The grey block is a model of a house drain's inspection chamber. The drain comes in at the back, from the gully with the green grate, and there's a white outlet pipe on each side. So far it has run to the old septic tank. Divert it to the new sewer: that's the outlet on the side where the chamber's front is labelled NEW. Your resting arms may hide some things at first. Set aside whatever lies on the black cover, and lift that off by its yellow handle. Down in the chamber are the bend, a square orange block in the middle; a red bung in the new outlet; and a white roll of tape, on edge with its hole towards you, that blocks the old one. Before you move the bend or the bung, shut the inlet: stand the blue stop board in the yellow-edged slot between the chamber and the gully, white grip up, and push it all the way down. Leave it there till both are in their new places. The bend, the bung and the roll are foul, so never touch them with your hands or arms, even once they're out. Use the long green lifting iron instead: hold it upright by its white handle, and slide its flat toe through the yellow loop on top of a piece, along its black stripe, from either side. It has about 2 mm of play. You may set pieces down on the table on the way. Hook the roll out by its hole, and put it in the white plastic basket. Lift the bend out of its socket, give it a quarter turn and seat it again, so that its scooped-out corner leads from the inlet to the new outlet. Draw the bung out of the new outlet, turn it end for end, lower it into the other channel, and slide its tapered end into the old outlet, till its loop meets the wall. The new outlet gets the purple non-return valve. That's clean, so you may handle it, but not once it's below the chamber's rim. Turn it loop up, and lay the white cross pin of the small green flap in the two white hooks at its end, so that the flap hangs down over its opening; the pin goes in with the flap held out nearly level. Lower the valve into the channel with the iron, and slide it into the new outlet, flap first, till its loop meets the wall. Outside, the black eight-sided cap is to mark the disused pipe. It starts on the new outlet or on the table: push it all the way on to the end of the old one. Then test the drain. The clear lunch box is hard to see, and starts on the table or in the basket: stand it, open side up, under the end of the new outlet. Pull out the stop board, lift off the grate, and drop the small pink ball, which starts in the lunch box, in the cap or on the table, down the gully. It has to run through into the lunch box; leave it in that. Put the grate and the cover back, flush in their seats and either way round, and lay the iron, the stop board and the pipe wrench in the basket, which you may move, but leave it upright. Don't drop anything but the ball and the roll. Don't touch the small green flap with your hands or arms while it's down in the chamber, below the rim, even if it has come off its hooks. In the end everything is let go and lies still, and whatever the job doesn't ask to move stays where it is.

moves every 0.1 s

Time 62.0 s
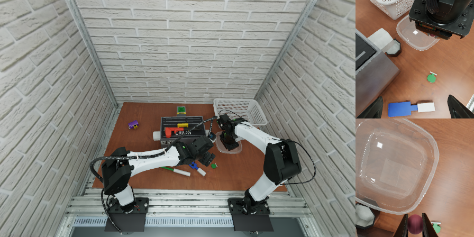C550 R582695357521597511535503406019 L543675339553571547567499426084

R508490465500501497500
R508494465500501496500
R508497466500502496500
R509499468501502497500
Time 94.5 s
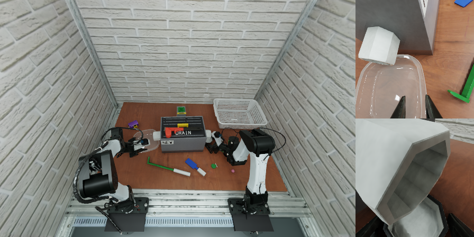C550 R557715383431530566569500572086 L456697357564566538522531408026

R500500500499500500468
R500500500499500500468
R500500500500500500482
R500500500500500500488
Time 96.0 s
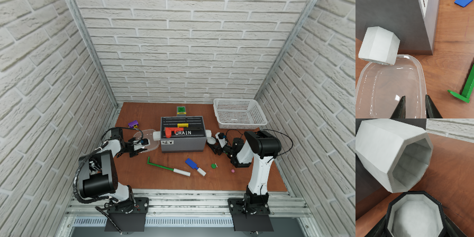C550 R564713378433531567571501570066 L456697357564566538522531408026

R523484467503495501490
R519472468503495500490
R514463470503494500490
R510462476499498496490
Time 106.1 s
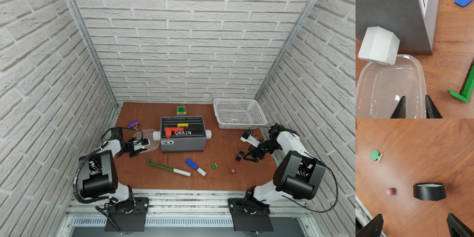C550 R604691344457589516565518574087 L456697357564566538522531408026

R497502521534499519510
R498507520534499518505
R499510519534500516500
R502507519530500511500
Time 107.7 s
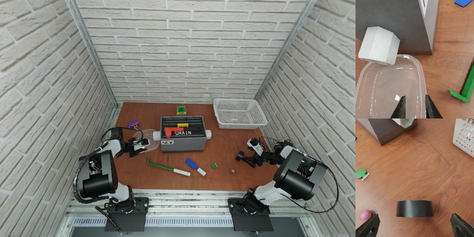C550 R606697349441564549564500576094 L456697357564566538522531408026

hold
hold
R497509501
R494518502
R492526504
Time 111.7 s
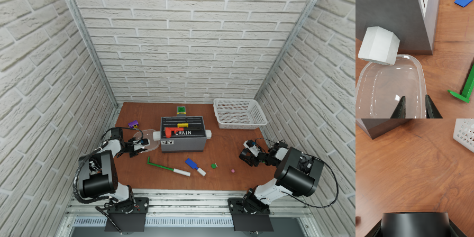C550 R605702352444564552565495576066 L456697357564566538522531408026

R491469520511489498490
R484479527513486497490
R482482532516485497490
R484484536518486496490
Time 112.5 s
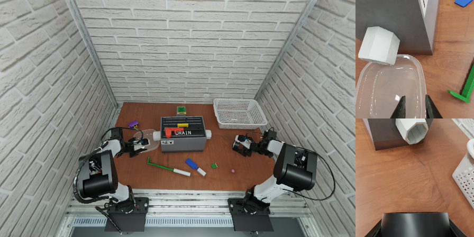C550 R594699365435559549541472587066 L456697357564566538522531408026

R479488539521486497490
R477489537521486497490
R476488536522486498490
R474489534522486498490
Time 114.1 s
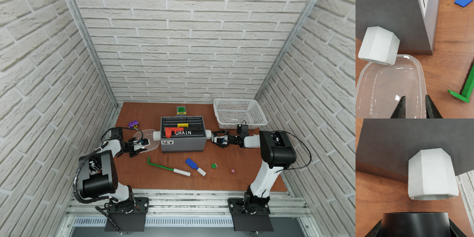C550 R564704381420544541502434575066 L456697357564566538522531408026

R497487511507498502490
R497488510506498502490
R496489509505498502490
R497491509504498501490
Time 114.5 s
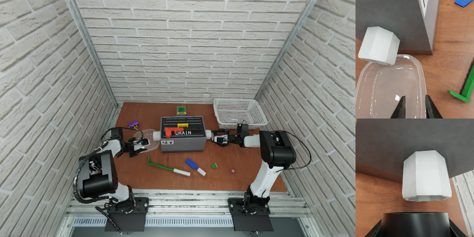C550 R563702383419542541502431573066 L456697357564566538522531408026

R498493506503499501490
R499497503
hold
hold
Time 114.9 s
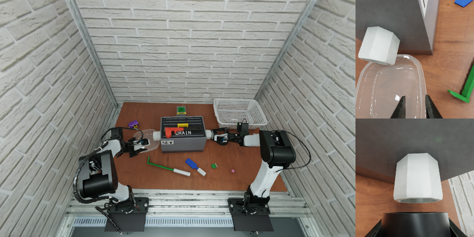C550 R563700384418540542501429571066 L456697357564566538522531408026

hold
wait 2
R499500500
R498499502499502499490
R497498502
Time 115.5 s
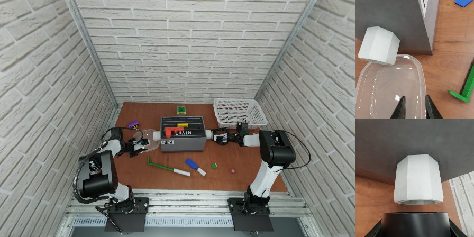C550 R562700384418540541502430571066 L456697357564566538522531408026

R496498502499501499490
R499498503
R502498504
R503498504
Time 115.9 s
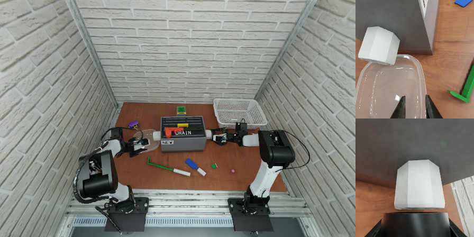C550 R561700384417540540502431572066 L456697357564566538522531408026

R503498504
R503498503
R503498503
R503499503
R503499503
R502498502
R502498501
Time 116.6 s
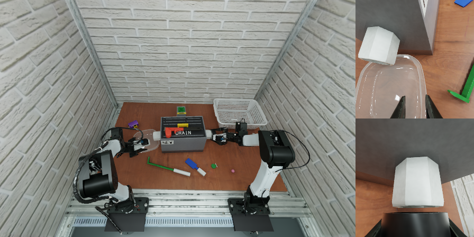C550 R561701385419541541502431572066 L456697357564566538522531408027

R501498500
R501497500
R500497500
R500497500
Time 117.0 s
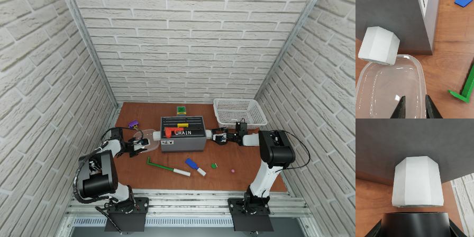C550 R561700385419541541502431572066 L456697357564566538522531408027

hold
hold
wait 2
R497499500501500500506
R494498500
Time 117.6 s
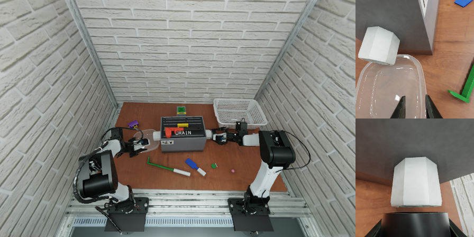C550 R561700385419541542502431572066 L456697357564566538522531408027

R491500498
R488502496500499500500
R488502496
R489502497
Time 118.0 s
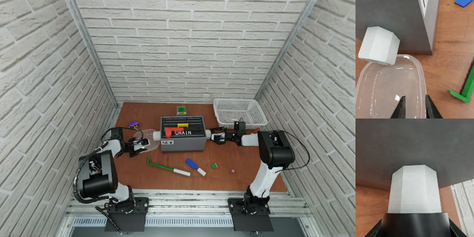C550 R559699385419541541501431572066 L456697357564566538522531408027

R487500498
R485498499501500501500
R486499499
R488499498
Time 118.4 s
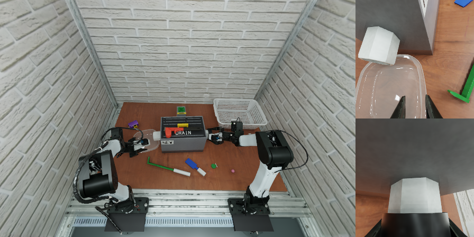C550 R555699385419542541501431573066 L456697357564566538522531408027

R493499499
R495499498
R495499498
R495499498
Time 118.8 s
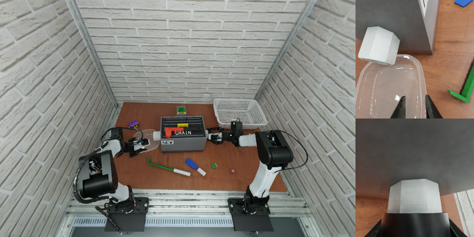C550 R555699385419542541502432573066 L456697357564566538522531408027

R494499498
R494499498
R495499498
R495499499
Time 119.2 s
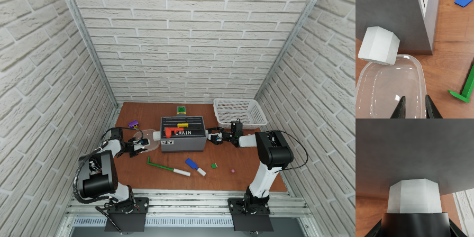C550 R555699385420541543503431572066 L456697357564566538522531408027

R495499498
R495499498
R495499498
R496499499
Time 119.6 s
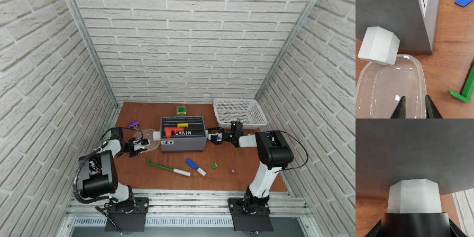C550 R555699385420541543503430572066 L456697357564566538522531408027

R495499499
R495499499500498500520
R495499499500498500520
R499500500500499500513
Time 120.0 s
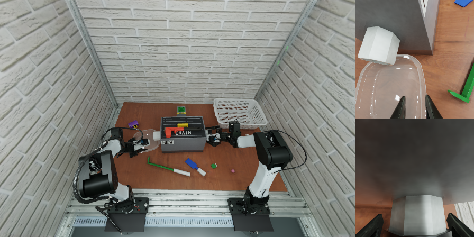C550 R551699384418541540500430571085 L456697357564566538522531408027

R509501503
R508501503
R507501502
R514500499498500501500
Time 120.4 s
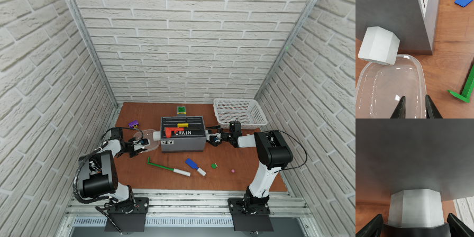C550 R552699384419541542501430571085 L456697357564566538522531408027

R520499495497498501500
R534494495497500501500
R542490495497501501500
R542493497491507500500
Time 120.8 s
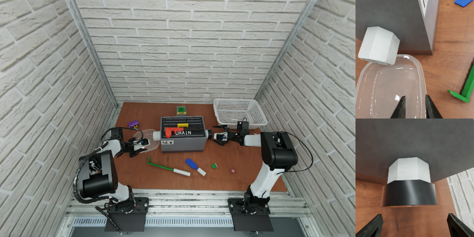C550 R565697385420541545505431572085 L456697357564566538522531408027

R537499497485513499500
R530505496477519500500
R529508496472524500500
R528509499471527500500
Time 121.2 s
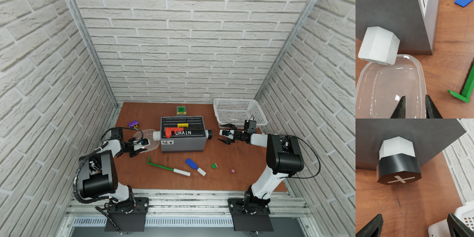C550 R574695385428548550518443580085 L456697357564566538522531408027

R528508501472528499500
R525508501471530500500
R523507500470532500500
R521505500471532500500
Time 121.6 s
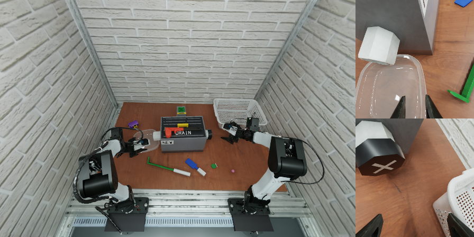C550 R581695387442560555541464584085 L456697357564566538522531408027

R519503500473532500500
R516501499474533499500
R514499498475534499500
R512495498476535499500
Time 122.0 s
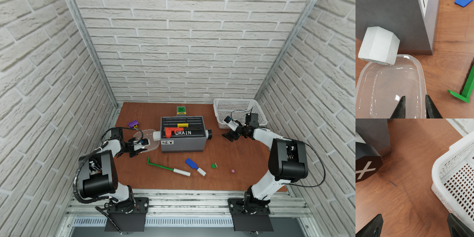C550 R585693389457572555565482574085 L456697357564566538522531408027

R512492499478536498500
R509494498479536497500
R507496497480536497500
R502494496482537496500
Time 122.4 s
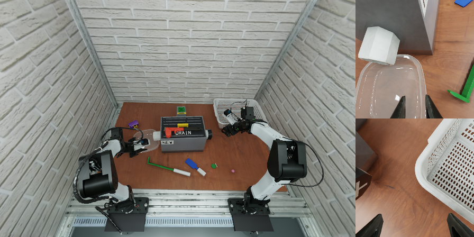C550 R584688390474581553584492553085 L456697357564566538522531408027

R500492497484539495500
R494488498487538494500
R492487498490537493500
R490489496492534492500
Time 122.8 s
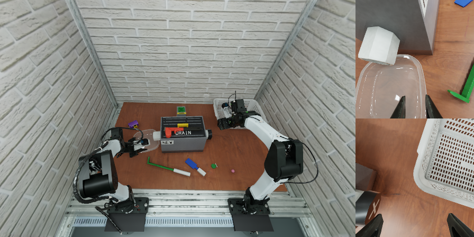C550 R578679392491585552596494526085 L456697357564566538522531408027

R490490495495531492500
R488490495498528492500
R485489496500526492500
R482488497502522493500
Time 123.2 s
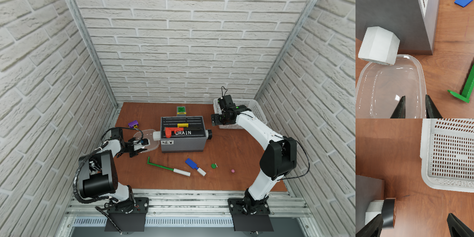C550 R568672391504585553600492505085 L456697357564566538522531408027

R480488498503520493500
R470486495506518494471
R458484494509518494471
R446485490511514495485
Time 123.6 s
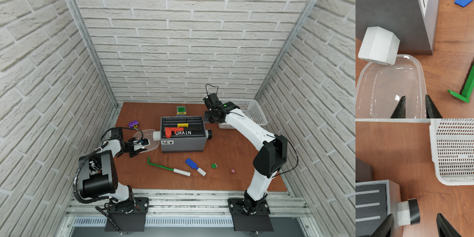C550 R552664390509581558600493494057 L456697357564566538522531408027

R440486488512512496500
R441492484512510496500
R441496483512508496500
R441502479511505497500
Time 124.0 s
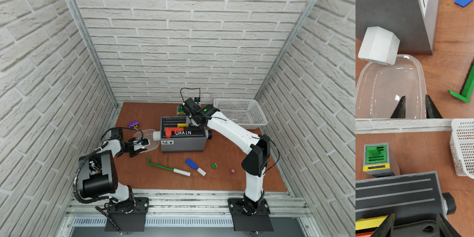C550 R527660383507575566600498492057 L456697357564566538522531408027

R440505477511502497500
R442507477511499499500
R441508479511498501500
R449509481510497500500
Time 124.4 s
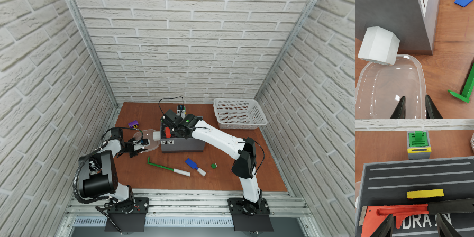C550 R505662372499571571600502499057 L456697357564566538522531408027

R454509484509497500500
R467506486508498499500
R475501489508499499500
R485499494508501498500
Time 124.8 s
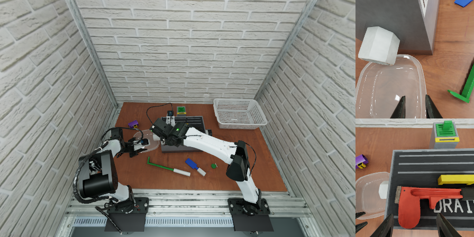C550 R493664365492569572600505507057 L456697357564566538522531408027

R491499497507501498500
R496501501506502497500
R500503504506503496500
R501504505506503496500
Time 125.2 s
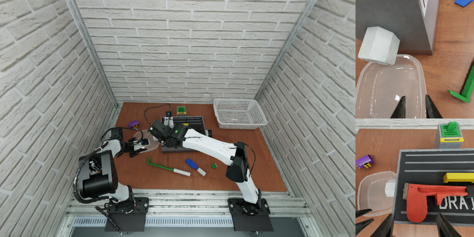C550 R491663364490568573600506508057 L456697357564566538522531408027

R501504505506503496500
R501504505505503495500
R502505505505503495500
R502505504504503495500
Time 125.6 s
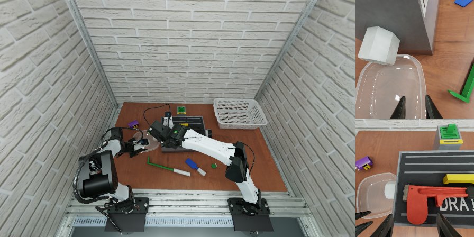C550 R490663364492566574600504507057 L456697357564566538522531408027

R502503503503502497500
R502500502503502498500
R502498502
R501498501
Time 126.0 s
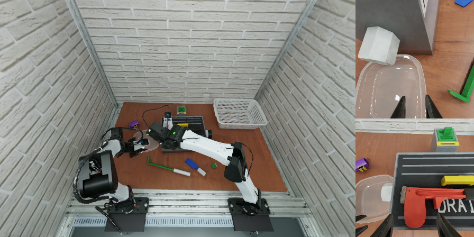C550 R491664365495564576600502505057 L456697357564566538522531408027

hold
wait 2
R502505501
R504511503499500498500
R504518504
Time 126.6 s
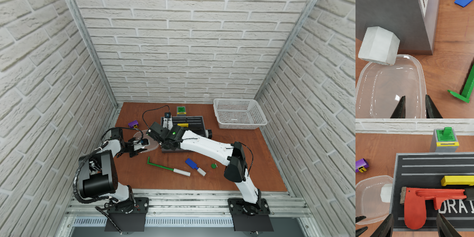C550 R491665365495564577600502505057 L456697357564566538522531408027

R505523505499500497500
R504523505499499497500
R503519505500499497500
R502511505
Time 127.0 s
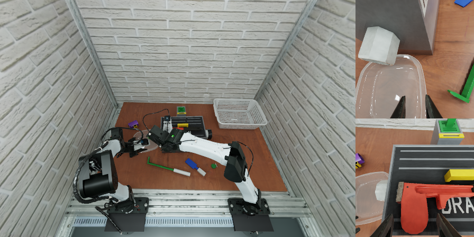C550 R491670365496564576600500505057 L456697357564566538522531408027

R503506505
R504509505
R505513506
R505515507
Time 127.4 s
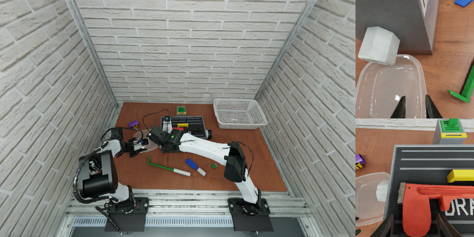C550 R490671366495564577600500506057 L456697357564566538522531408027

R504514507499500498500
R502511506500500499500
R501510505500499500500
R501510504
